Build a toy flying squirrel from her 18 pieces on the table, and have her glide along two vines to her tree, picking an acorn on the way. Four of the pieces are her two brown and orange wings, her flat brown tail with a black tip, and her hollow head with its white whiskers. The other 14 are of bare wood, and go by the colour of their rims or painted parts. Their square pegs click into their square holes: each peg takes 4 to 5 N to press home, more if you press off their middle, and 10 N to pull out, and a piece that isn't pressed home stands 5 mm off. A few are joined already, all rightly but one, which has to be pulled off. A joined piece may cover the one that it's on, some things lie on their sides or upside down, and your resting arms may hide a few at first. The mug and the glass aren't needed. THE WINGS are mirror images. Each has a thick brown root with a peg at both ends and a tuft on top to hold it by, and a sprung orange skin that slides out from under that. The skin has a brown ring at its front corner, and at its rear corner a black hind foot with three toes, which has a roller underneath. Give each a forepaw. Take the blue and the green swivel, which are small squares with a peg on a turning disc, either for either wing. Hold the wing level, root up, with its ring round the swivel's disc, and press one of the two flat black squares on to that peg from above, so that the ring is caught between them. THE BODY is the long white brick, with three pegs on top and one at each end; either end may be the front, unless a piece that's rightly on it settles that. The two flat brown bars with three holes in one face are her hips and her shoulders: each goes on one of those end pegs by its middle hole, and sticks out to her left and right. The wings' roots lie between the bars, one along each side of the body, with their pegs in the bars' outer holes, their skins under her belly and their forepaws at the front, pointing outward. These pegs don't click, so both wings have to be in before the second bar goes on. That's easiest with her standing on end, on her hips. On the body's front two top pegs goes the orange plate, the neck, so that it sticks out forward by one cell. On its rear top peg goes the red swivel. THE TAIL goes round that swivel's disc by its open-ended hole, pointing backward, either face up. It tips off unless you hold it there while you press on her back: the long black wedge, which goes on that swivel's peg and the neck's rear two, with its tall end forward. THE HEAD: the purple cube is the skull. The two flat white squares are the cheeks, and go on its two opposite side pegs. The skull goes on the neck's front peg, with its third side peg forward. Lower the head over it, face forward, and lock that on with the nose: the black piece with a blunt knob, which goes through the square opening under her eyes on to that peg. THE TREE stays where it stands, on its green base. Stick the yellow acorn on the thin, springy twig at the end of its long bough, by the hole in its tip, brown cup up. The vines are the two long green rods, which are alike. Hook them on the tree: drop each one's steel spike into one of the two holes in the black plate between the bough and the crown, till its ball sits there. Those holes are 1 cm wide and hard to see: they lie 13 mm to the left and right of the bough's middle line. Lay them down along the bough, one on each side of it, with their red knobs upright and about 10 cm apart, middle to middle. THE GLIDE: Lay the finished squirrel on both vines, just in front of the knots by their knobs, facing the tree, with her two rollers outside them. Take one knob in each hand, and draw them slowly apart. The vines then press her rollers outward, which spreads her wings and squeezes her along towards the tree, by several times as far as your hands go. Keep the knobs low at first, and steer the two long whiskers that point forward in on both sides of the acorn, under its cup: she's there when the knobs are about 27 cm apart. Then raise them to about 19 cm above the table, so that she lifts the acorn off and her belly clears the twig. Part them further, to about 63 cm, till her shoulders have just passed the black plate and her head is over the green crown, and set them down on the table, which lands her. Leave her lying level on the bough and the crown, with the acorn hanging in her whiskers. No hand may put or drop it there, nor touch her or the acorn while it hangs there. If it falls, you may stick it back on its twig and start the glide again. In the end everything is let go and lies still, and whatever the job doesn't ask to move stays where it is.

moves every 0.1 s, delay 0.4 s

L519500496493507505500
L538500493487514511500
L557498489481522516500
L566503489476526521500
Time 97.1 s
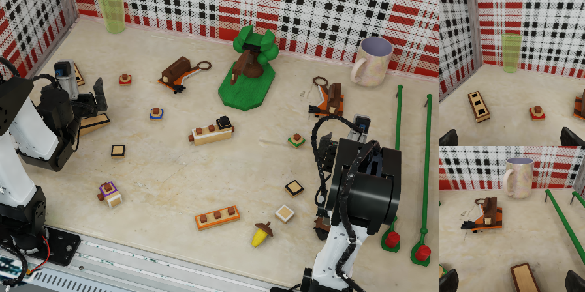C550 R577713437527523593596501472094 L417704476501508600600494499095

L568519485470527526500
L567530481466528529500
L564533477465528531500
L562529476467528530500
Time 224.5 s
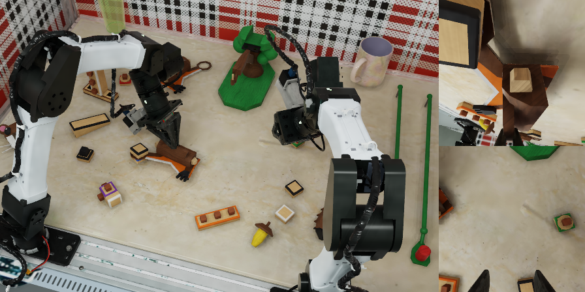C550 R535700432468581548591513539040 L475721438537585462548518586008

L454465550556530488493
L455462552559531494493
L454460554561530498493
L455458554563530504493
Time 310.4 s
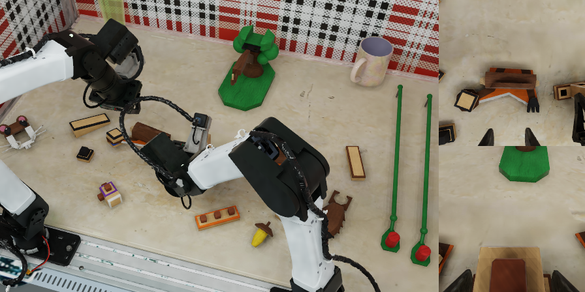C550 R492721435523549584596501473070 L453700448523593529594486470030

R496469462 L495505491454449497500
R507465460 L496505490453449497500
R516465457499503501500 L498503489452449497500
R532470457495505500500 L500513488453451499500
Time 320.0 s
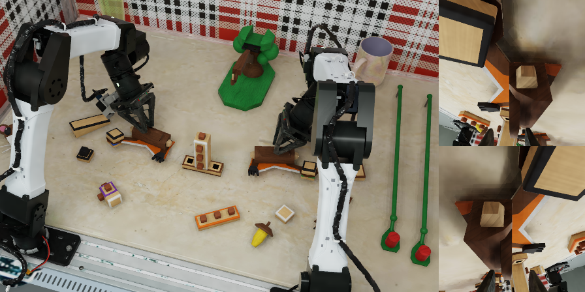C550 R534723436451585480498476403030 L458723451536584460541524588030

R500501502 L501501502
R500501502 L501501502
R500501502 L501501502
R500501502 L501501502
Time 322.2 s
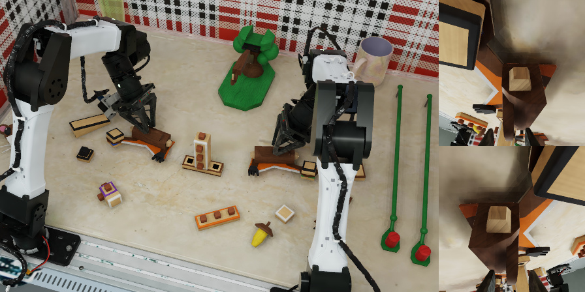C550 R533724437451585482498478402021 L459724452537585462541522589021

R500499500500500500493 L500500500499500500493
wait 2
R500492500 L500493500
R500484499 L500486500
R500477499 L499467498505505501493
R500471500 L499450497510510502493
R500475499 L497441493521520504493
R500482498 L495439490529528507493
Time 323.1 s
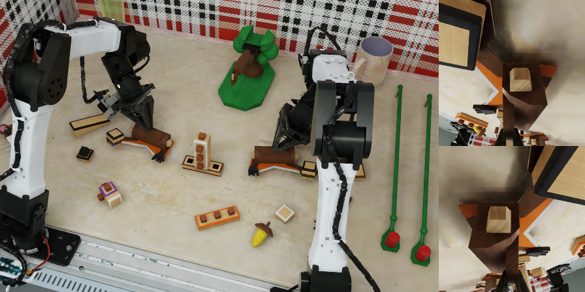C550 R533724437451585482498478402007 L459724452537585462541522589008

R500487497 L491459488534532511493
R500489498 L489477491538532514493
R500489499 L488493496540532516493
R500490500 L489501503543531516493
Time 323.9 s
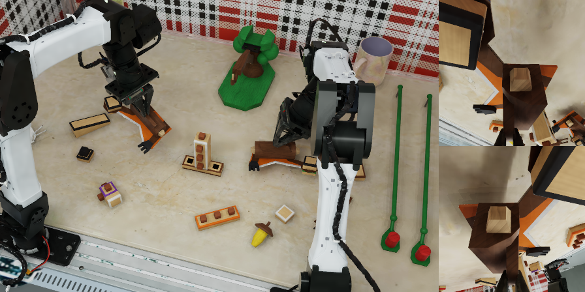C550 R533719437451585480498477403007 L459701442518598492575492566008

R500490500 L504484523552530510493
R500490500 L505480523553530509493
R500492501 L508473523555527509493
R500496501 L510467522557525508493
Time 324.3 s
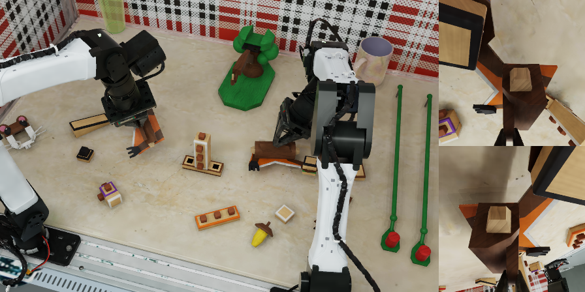C550 R533719437451585480498477403007 L457703437510596525593482531008

L518467521550517505493
L524469520542509502493
L531475519530501498493
L533483516522497496493
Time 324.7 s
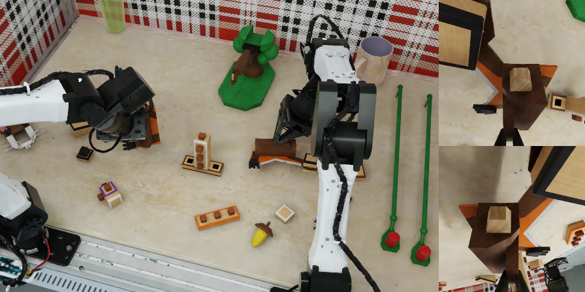C550 R533717437451585482498478402007 L455704434516581557599487490008

L532491513516495496493
L530495511513494495493
L528496509511494493493
L527495509511493491493
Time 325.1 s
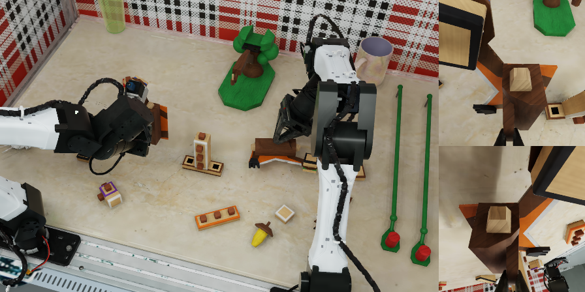C550 R533716437451585482498478402007 L461703434524563574596499470008

L525493509511493490493
L523492508510493491493
L519488509510494491493
L516485511510494491493
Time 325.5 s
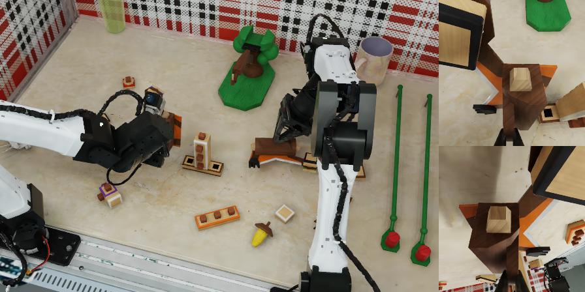C550 R533716437451585482498478402007 L468710433522561576595504469008

L514481512510494491493
L512480512510494492493
L510481512510495493493
L510480512510495493493
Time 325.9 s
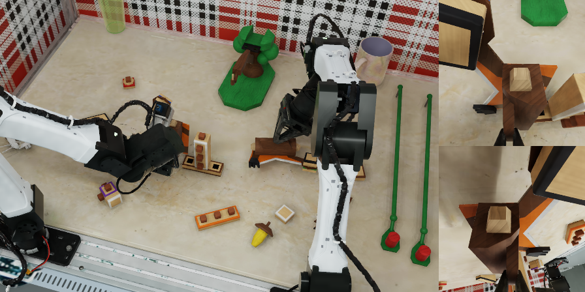C550 R533716437451585482498478402007 L472714432522561576595503470008

L510481512509495494493
L509481512509495494493
L508482512509495494493
L509482512509495494493
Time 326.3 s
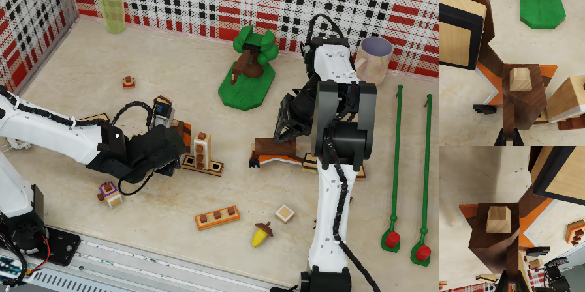C550 R533716437451585482498478402007 L473714432523560577596502470008

L508482512509495495493
L508482512509495495493
L508482512509495495493
L508482512509495495493
L508482512509495495493
L508482510508495495493
L506485508507496495493
L503489506505497497493
L500494504504498498493
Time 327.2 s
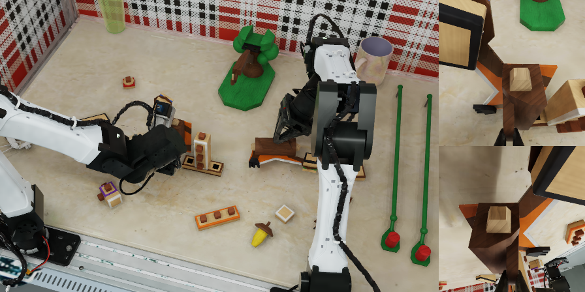C550 R533716437451585482498478402007 L473714432523558578596501471008

L500496503503499499493
L500496502
L499497502
L499498502
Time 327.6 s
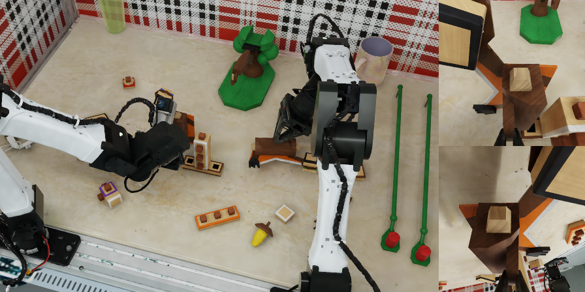C550 R533716437451585482498478402007 L475710434523554581596499474008

L499498502
L499498502
L498498502
L498498502
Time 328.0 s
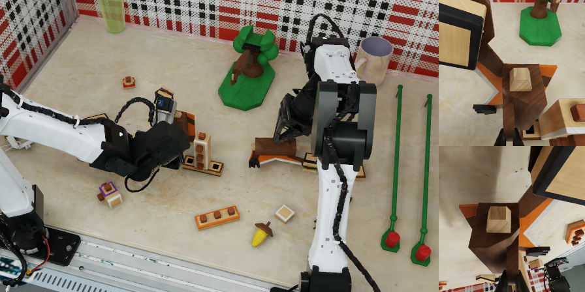C550 R533716437451585482498478402007 L475710434523553582597498474008

L498499501
L498499501
L498499501
L499500501
L500501500
L502504499
L504507498
L506509497
L506509497
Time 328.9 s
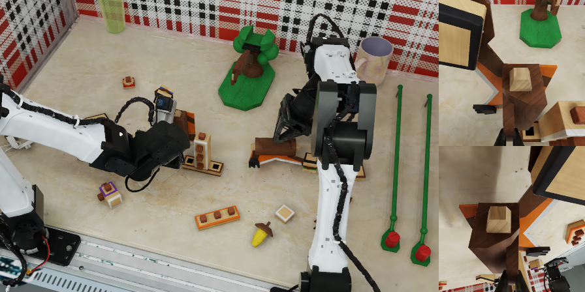C550 R533716437451585482498478402007 L475709435523552582597498475008

L507508497
L507507497
L507507496
L507506496
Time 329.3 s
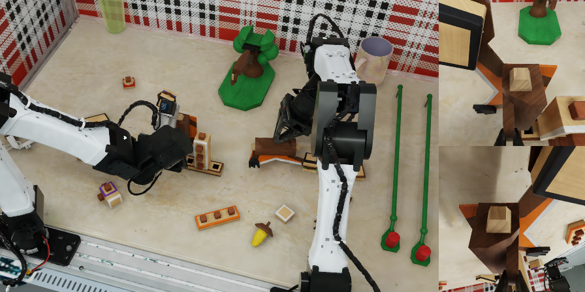C550 R533716437451585482498478402007 L477712434522553582596500474008

L506503497502499498493
L505502497502499498493
L505502497502499498493
L504502497
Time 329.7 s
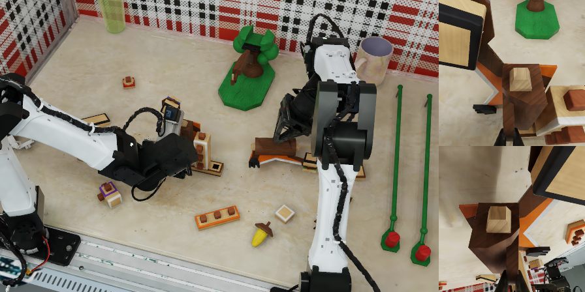C550 R533716437451585482498478402007 L478715432522553582596501473008

L503502498
L502501499
hold
hold
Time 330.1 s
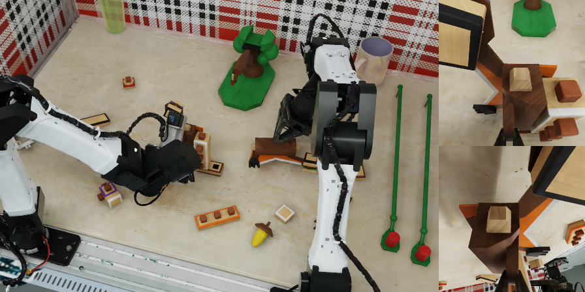C550 R533716437451585482498478402007 L480717431523552582596501473008

hold
hold
hold
hold
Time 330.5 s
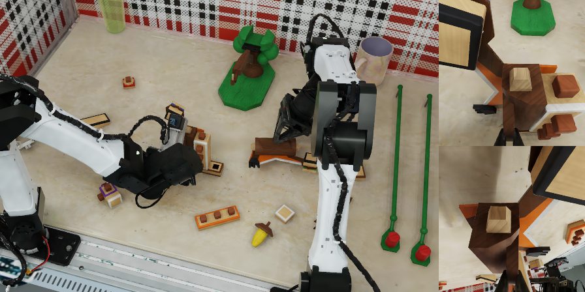C550 R533716437451585482498478402007 L480718430523552583596501473008

hold
hold
hold
hold
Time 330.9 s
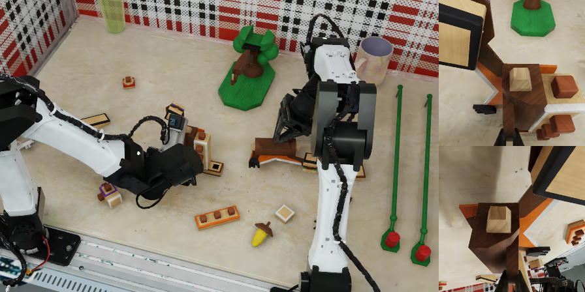C550 R533716437451585482498478402007 L481718430523551583596500474008

L501501499
L501503499
L500504499
L500504500
L500505499
L500507499
L498511498498501501493
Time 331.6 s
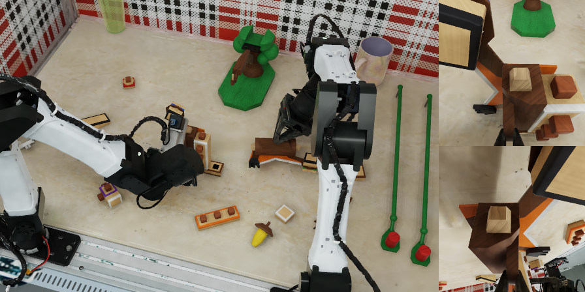C550 R533716437451585482498478402007 L481718430522551583597500474008

L496514497497501502493
L495516496496502503493
L494518495496502505493
L493518495496502505493
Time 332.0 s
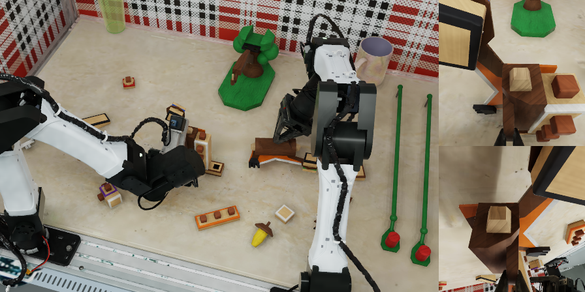C550 R533716437451585482498478402007 L481719430522550583597500474008

L493517495495503505493
L493515495496503504493
L493515495496503504493
L495510497497502502493
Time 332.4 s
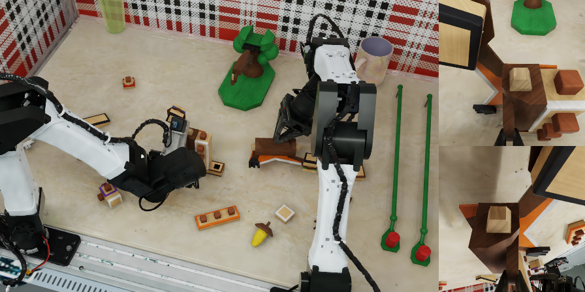C550 R533716437451585482498478402007 L481720430522551583597500475008

L496505498498501501493
L497503499499501500493
L498501499
L498501499
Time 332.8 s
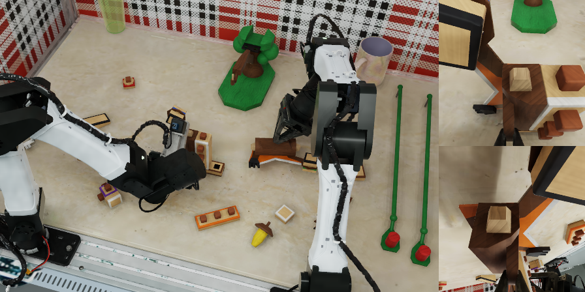C550 R533716437451585482498478402007 L481721430522551583597500475008

L497502499
L497502499
L497502499
L497502499
L497502499
L498502499
L498502499
L498501499
L498501499
L498501499
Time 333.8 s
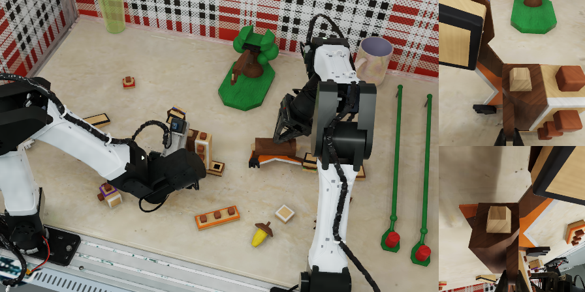C550 R533716437451585482498478402007 L481721430522551583597500475008

L498501499
L498501499
L499501499
hold
L500502499
L500502499
L500502499
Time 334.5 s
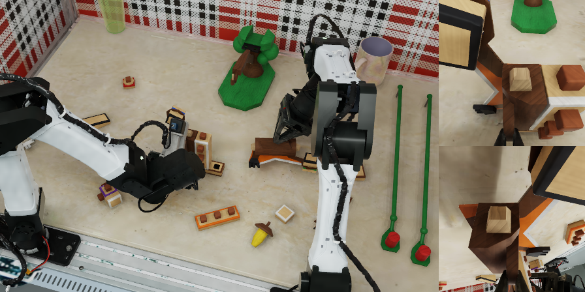C550 R533716437451585482498478402007 L481721430522551583597499474008

L500502499
L500502499
L500502499
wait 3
R499495498503495497493 L499501500500500500514
R499490497507490494493 L499500500500500500510
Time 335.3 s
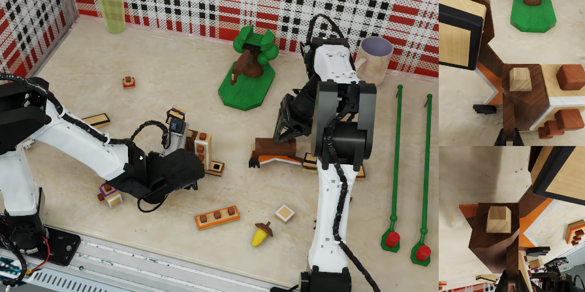C550 R533716437451585482498478402007 L481721430523551583596500474008

R497482493516481486493 L498498496500500500508
R497473491524473480493 L497496492
R498469489531468475493 L493491482
R501469492535467472493 L489487472
R505477495537468469493 L483479473499497502500
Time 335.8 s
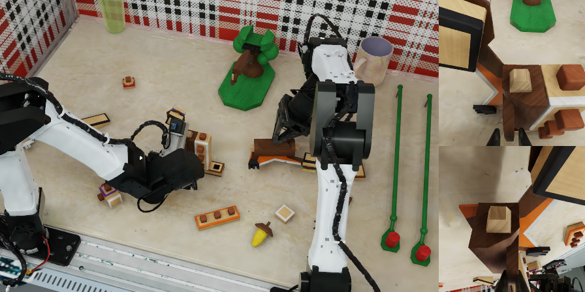C550 R532717437454587481502479402007 L481721430523551583596499474018

R507483500537469468493 L479471479499495503500
R508484505538469467493 L472460496497493504500
R507481510540469467493 L466454508496493507500
R507478513542470468493 L460449520494493510500
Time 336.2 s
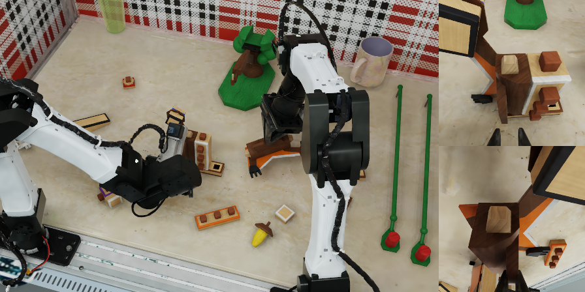C550 R528709430477597492530499405007 L481718423527553581595498470018

R505474515544470468493 L458449526490494513500
R505470517545470469493 L456462530487496516500
R503466519546471469493 L456475529485498518500
R500461520547474469493 L454502528483500520500
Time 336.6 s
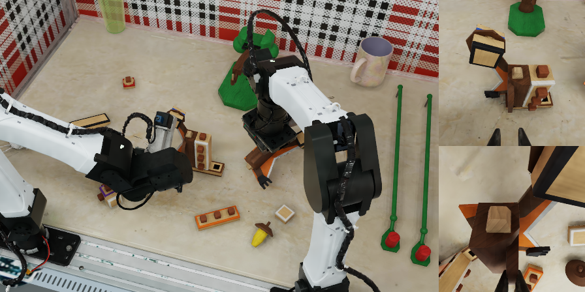C550 R526708422502599515563511423007 L476704420525555580596495473018

R498457519549476469493 L456520528481501520500
R492461522544485476493 L461533526481502517500
R488464524538493483493 L467537524482503514500
R482471529530500492493 L478534515485505511500
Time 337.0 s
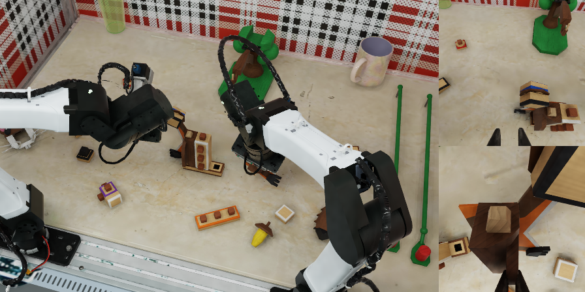C550 R525707418515586548589510455007 L463688433515563576598498483018

R480480528523504497493 L489528510488505507500
R480490525518506500493 L500518504493505504500
R480493522515506502493 L503512501495504502500
R480491521516506505493 L503509500497502502500
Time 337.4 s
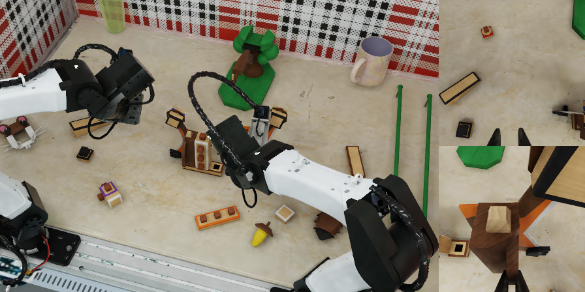C550 R521704418517565574598497479007 L449695443501575566599510487018

R480489520517507507493 L502507501497501501500
R482487520517507507493 L501507501
R483486518516507507493 L501507501
R487482518516507508493 L500507501
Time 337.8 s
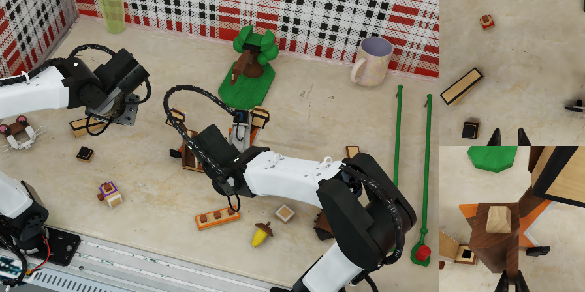C550 R514710421520561577598491482007 L447699444501579561598512482018

R490479517516506508493 L500507501
R494476516516506507493 L500507501
R496475515515506506493 L500507501
R498476514514506506493 L500507501
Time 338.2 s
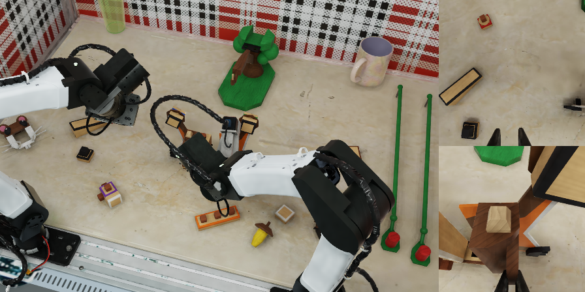C550 R509715422520560577598490482007 L447699444502580560597512481018

R499476514514506505493 L500506501
R498477513513506505493 L500504501
R499477513513506505493
R499477513513506505493
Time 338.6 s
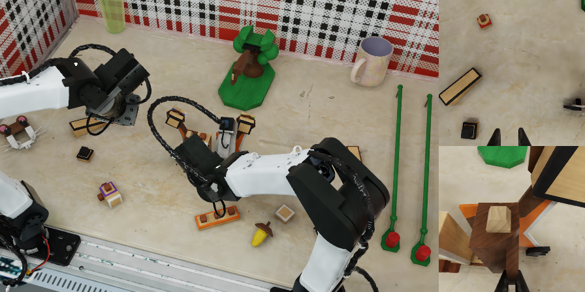C550 R507716423520559578598493481007 L448699444502580560597512481018

R499476513513506505493
R499477513513506505493
R499477513513505504493
R499477513513505504493
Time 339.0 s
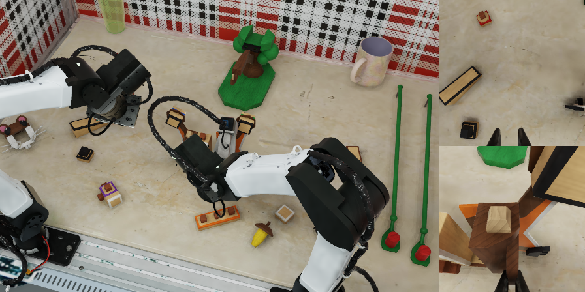C550 R507715423520559578598493481007 L448700445501581559597513481018

R499477513513505504493
R499477513513505504493
R499477513513505504493
R499477513513505504493
R499478512512505504493
R498481510510504504493
R498485507507503503493
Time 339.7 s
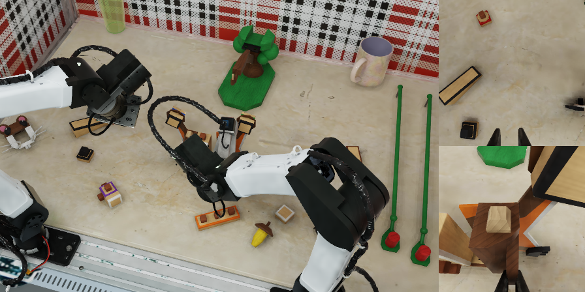C550 R507715423520559579598494480007 L448701445501581559597513481018

R498488506506502503493
R498490505505502503493
R498491504505501503493
R498491504504501503493
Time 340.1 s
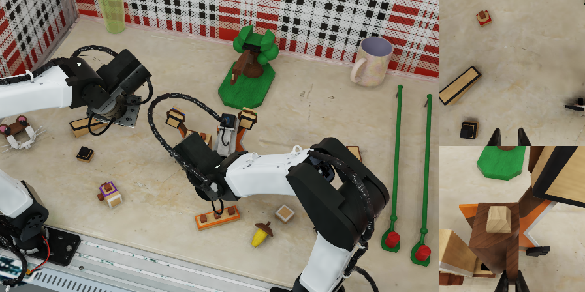C550 R508712425521554581597496477007 L448701445501581559597513481018

R498492504504501503493
R499492503504501502493
R499492503504501502493
R498493503504501502493
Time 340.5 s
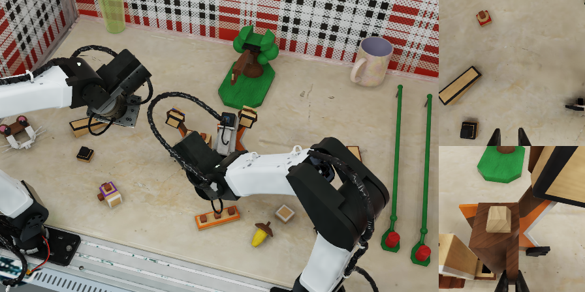C550 R507712425522553582597497477007 L448701445501581559597513481018

R497494503504501502493
R495496503504501502493
R494499504504501502493
R492502504504502502493
R491504504504502503493
R490503504504502503493
R490502505504502504493
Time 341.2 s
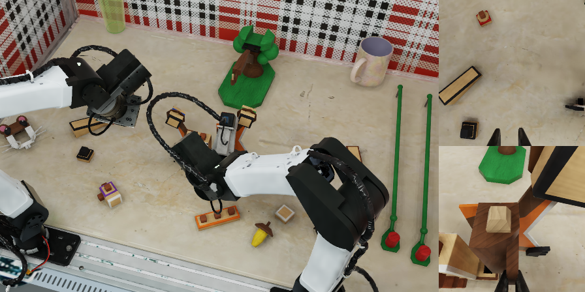C550 R507712425521552582597497477007 L448701445501581559597513481018

R490501504505502503493
R491500504505502503493
R492499503504502503493
R493499503504502503493
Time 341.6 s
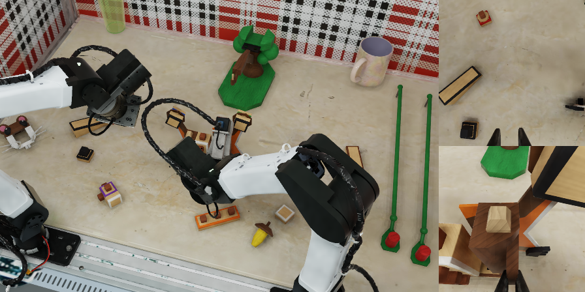C550 R505715425521553582597496477007 L448701445501581559597513481018

R493499502504502503493
R494500502504502503493
R494500501503502503493
R495499501503501503493
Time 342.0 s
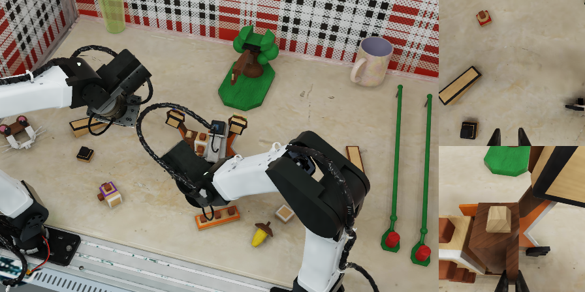C550 R502717425521552583597496477007 L448701445501581559597513481018

R496498502502501502493
R497498502502501502493
R497498502502501502493
R498498502
